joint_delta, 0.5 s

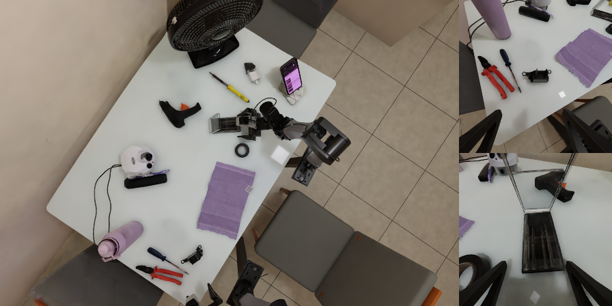R joints -16 97 25 29 -36 -29, 354 -303 27, 73 41 -54, 48 -88 -2, 91. L joints 55 60 44 -70 45 84, 182 372 147, 61 -36 -71, -50 -87 1, 91. Camera 308 -123 1227, 3 -4 -100, -88 -47 0

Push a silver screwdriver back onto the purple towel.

R497587553513476463501 L500500500500500500501
